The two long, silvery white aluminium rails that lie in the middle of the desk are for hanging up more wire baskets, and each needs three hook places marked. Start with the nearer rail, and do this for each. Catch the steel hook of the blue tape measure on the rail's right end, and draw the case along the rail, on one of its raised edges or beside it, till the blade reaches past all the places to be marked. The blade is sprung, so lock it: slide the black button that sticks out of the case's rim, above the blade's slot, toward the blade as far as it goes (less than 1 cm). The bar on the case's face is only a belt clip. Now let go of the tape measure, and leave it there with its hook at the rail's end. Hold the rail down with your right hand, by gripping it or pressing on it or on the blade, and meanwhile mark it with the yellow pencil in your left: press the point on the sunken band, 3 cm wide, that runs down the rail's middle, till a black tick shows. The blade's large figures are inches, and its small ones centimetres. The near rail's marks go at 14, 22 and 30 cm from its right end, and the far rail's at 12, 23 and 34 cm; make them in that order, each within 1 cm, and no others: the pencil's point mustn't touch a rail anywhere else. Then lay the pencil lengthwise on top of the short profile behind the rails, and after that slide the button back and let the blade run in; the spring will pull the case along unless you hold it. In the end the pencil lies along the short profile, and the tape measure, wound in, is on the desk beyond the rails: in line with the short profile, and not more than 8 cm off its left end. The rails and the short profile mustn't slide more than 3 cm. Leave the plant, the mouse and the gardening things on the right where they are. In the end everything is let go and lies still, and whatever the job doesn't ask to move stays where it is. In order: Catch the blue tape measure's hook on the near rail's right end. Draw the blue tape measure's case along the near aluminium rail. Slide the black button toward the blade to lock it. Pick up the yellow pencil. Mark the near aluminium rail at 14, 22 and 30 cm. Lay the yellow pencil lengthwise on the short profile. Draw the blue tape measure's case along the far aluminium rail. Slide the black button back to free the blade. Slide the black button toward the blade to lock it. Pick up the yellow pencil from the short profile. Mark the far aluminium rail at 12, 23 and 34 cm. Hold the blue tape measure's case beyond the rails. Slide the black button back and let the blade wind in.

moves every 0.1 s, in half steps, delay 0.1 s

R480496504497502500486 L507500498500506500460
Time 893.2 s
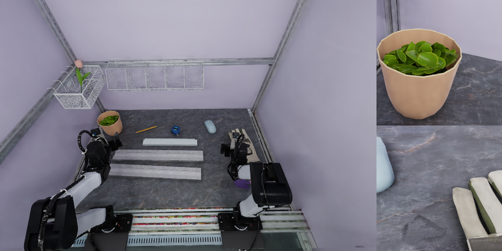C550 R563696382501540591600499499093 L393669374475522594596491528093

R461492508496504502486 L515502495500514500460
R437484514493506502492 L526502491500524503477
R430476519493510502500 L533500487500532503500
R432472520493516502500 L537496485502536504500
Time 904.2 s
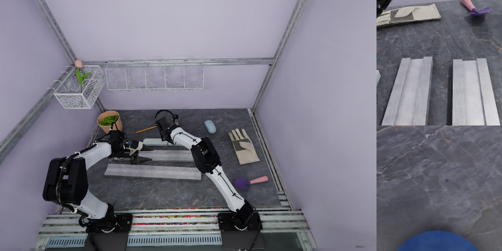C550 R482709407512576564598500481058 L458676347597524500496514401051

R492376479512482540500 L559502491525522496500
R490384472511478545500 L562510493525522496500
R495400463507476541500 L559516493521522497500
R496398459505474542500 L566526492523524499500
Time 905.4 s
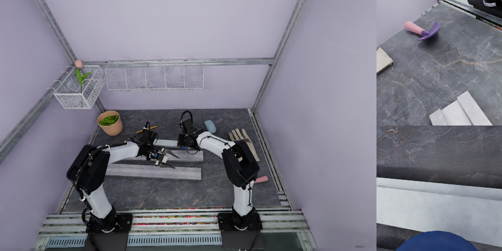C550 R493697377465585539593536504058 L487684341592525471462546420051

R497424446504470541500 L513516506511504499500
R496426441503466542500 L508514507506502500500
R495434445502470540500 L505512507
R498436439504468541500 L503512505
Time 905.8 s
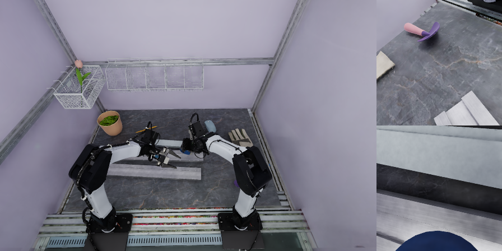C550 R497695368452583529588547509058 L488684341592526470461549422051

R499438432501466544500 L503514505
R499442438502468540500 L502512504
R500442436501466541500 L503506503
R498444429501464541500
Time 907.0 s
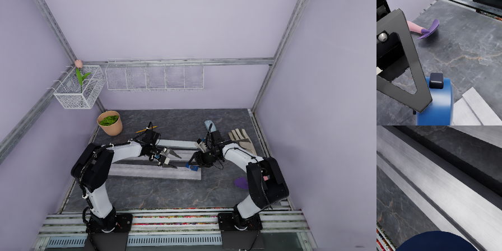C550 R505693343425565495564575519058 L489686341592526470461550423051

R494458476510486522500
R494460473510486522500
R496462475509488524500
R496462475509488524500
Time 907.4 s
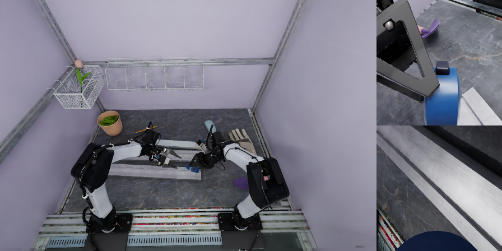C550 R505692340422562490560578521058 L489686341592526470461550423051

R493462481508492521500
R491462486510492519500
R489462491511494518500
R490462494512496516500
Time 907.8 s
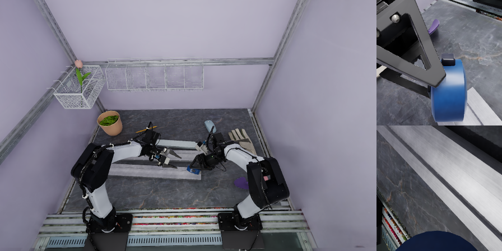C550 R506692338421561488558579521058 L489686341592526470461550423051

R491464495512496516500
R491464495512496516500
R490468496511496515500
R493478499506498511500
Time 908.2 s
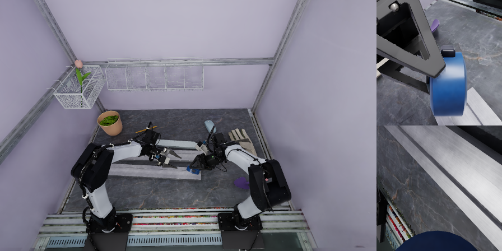C550 R505690337420558488555580524058 L489686341592526470461550422051

R496490502503498505500
hold
hold
hold
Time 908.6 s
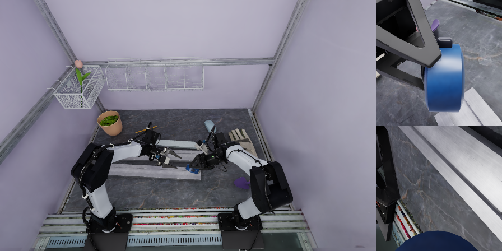C550 R505688337417555489551582526058 L489686341592526470461550422051

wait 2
L507502498500502503500
L514504496
L536510492500504506500
L549516490500506506500
L544512496502504504500
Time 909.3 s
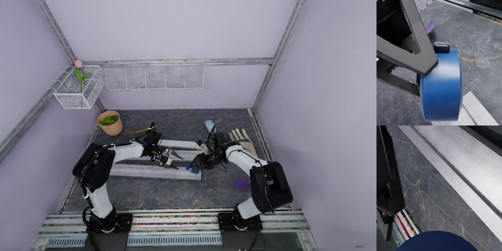C550 R505688337417555489551582526058 L492687340591528468458549423051

L538510499
L533506502
L533506499
L530510497502498501500
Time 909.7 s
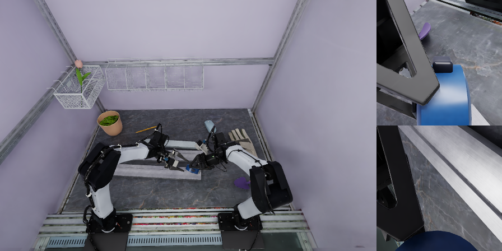C550 R505688337417555489551582526058 L498688338589529466456548425051

L523514499
L511512499
L510512501
L510510498
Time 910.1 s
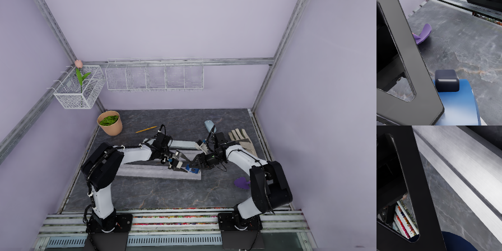C550 R505687337417555489551582526058 L502689338589530467456548425051

L514512496
L514514493
L510512495
L503512497
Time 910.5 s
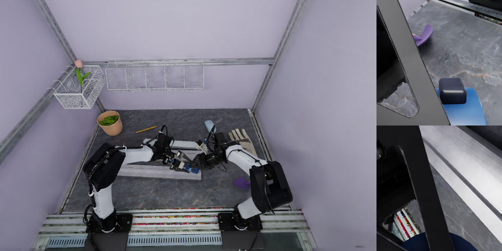C550 R505687337417555489551582526058 L505689337589530466456549425051

L498510499
L497512497
L497512497
L497512497499500502460
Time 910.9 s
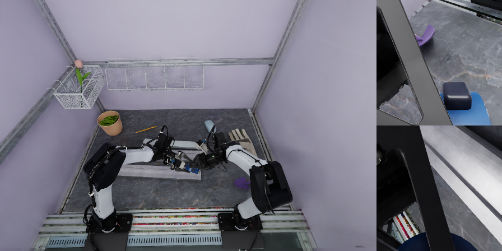C550 R505688337418556489551582526058 L505689337590530467456549425051

L497510497499500502460
L498506499500500500467
R498500496 L498502499500500500472
R498500496 L498502499500500500472
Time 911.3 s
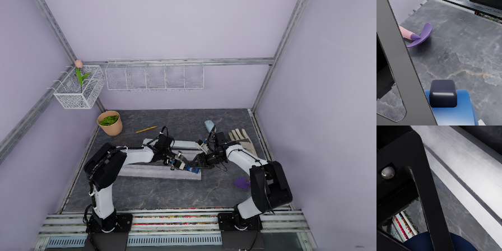C550 R505688338418556490552581526058 L505691337589530467456549425028

R498500496 L498502499499500502472
R498500496
R498500496
R498500496
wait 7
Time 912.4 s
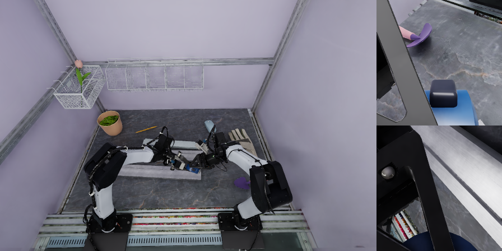C550 R505688338418556489552581526058 L505691337589530467456548424028

R498498499499500502522
R498498499499500502522
R500498500500502500513
R503502503 L503490503502500494490
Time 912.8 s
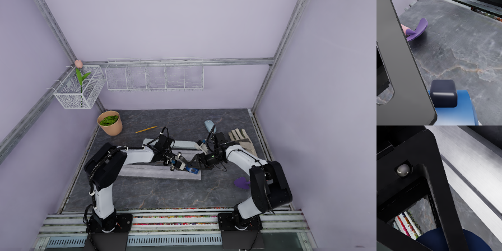C550 R504687337417555488551582526079 L504693337589532467455545423028

R505502504 L503486503504502493490
R503504503 L503486503504502493490
R517496505 L503486503505502494490
R530486505 L503486503502502494490
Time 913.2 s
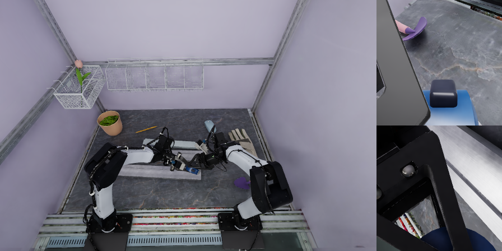C550 R504687337417555489551582526079 L504693337589532467455546423028

R556474506500504500500 L503488500
R573464508499506502500 L503488500
R567462503 L503490500
R567480490495512506495 L500490503496494505490
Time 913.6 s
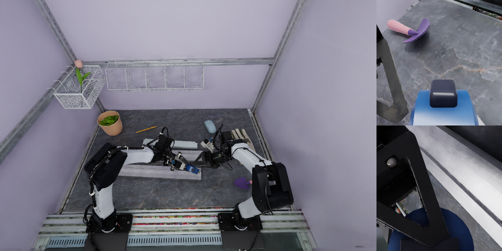C550 R513685340417555494553582522079 L505692337589531467456547424028

R570500479488522511495 L498488506492488509490
R573518474482534514490 L494486513486478519490
R572528473481538515490 L491484519483468528490
R562530475481538515490 L489482522481462534490
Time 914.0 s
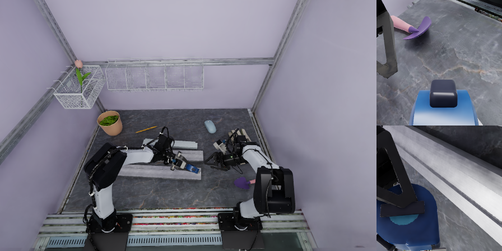C550 R526686339415552504552585509069 L505691337589533469457541420028

R558528482484538515490 L489488522477458538490
R543518487488528514490 L487498521474458541490
R528510493494518510490 L489504522476456543490
R510500495499506507490 L487502526476456543490
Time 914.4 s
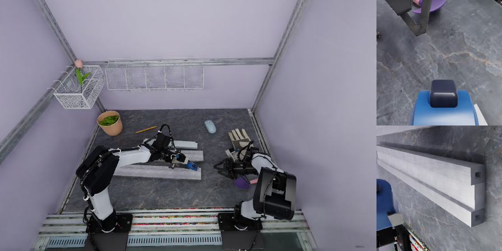C550 R537691336414548519547588490052 L503691339587546480467522408028

R500500494498502506490 L486496531480456541490
R498498493498500506490 L486498531481456539490
R498500496498500506490 L485504529481456539490
R498498496497500503490 L486514522488466532490
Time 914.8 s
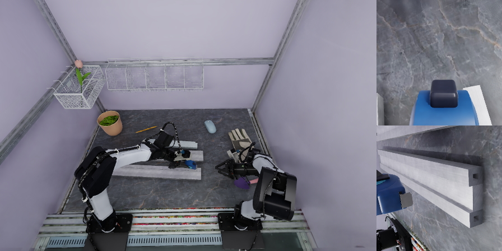C550 R537691336414547520546588490039 L502692342581558488480507402028

R500500494496500505490 L488520519493474523490
R500500494496500505490 L491522516498482517490
R500500494496500505490 L495522514499486513490
R498500496496500502490 L495526512501488511490
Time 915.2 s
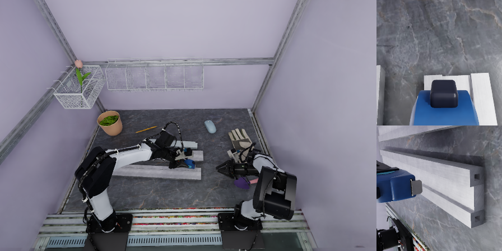C550 R537691336413546520545589490021 L500695344576565493491499400028

R497500497497500500490 L496530510502492510490
R498500499498500499491 L498534509502494510490
R498500499498500499493 L496538507503496508490
R500500500498500499495 L496536505503496508490
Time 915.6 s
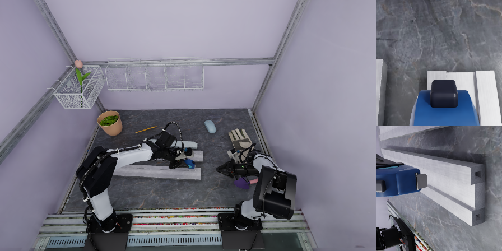C550 R537691336413546519544589490008 L500696344575566493493498400028

R500500500498500499495 L496528505505496507490
L498520506505496507490
L498516506505496507490
L498516506505496507490
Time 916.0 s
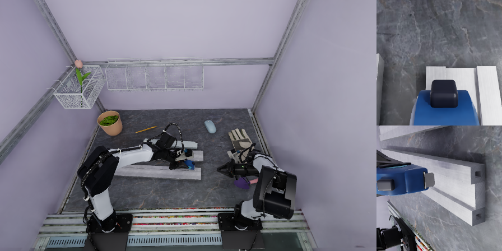C550 R537691336413546519544589489000 L500698344575566493493497400028

L498516506505496507490
R500500500501500498505 L496516505503498505490
L497514503
L497508503
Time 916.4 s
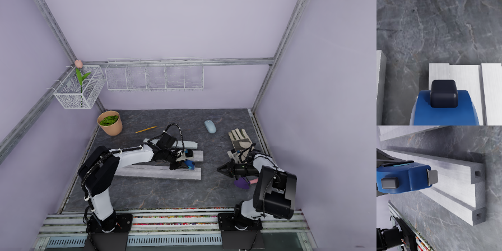C550 R537691336413546520544589489000 L500700345573568495495499400028

hold
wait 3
L511500499
L523502499
L551506497
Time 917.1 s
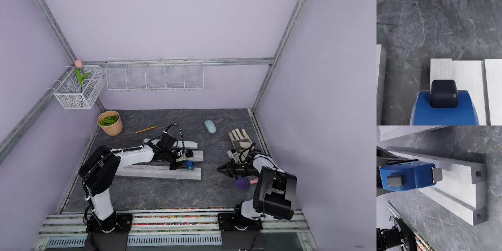C550 R537691336413546520544589489000 L500701345572569495495499400028

L575506500
L578500508
L569494516505494497490
L539504516504492498490
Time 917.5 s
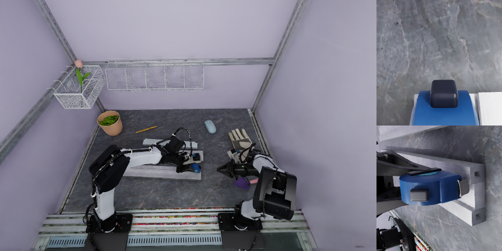C550 R537691336413546520545589489000 L510704342572569493492498400028

L522512517503492500490
L511510518501494498490
L507512514
R497500500 L492512512
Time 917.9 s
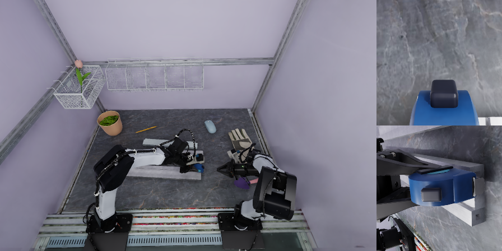C550 R537691336413546520545589489000 L513705343573568495493500400028

R494500500 L478512510
R469498505 L461512508
R447494509500498500500 L448512505
R426492515502498501500 L427510505498496506490
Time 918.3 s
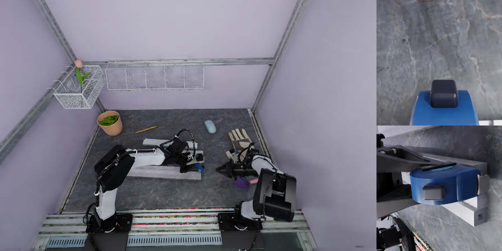C550 R533691335413547518546588490000 L513706343575566495493501400028

R422490525500502503500 L411508504496496510490
R440492532499506502500 L421508502496496510490
R439490539499508502500 L418502499496498510490
R433488542502508501500 L408498499496498510490
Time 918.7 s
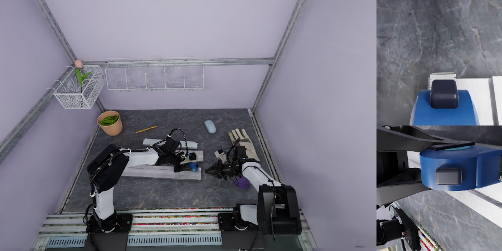C550 R520691334412547512546588491000 L505706344575566496493501400028

R423488539504506501500 L397496499496498510490
R419486541504506501500 L395492498496498510490
R418482548506508502500 L401490498498500509490
R415484548506508502500 L403488495496502507490
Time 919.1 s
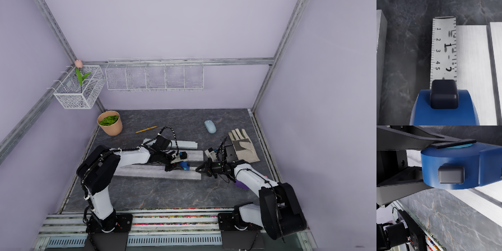C550 R506690335412547508547588491000 L490706346573568497495501400028

R436482548507510501500 L424488492498502506490
R432474552511510502500 L426486490
R424468556514508505500 L423486488
R407470551513504506500 L411486489
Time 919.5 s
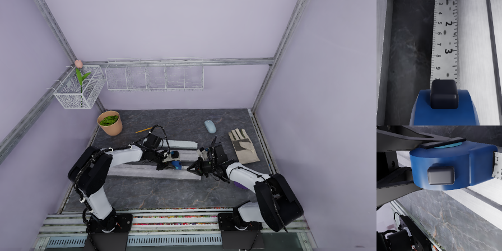C550 R497691336413549507548587489000 L481705347572569497495501400028

R426472547512506505500 L427486489
R426470547512506505500 L427486486
R421470547513506506500 L425488485496504502490
R405472544513502506500 L414488486
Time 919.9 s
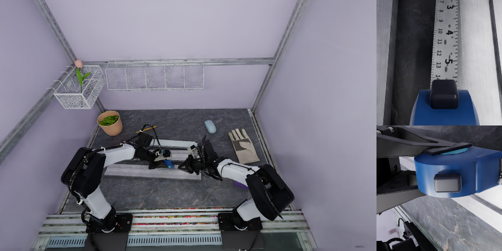C550 R485690338413549506549587490000 L470704348572569498495501400028

R425474540510504506500 L428488485
R425472543510504506500 L429490480496504502490
R419472543510504506500 L428490479496504502490
R403474540510502506500 L414492483
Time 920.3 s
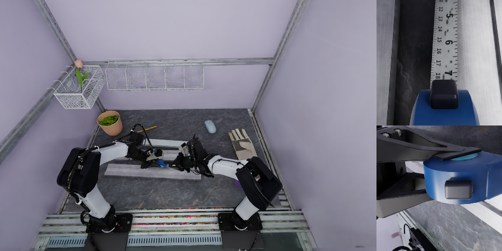C550 R472689341413550504549587492000 L459705349572569497495501400028

R421478535510502506500 L430490483
R423480536510504506500 L434490481496504502490
R419480538510504506500 L435490483496506502490
R405480539510502506500 L426492488494504500490
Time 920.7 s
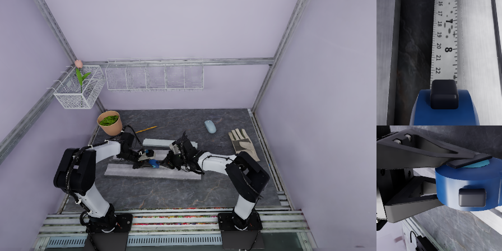C550 R460688343413550503549587493000 L448705348571570498495502400028

R421482532510502506500 L439492491494502500490
R434490530509502505500 L444496488493504499490
R444500528506504505500 L451496483493504499490
R442506529505504504500 L450496488492502501490
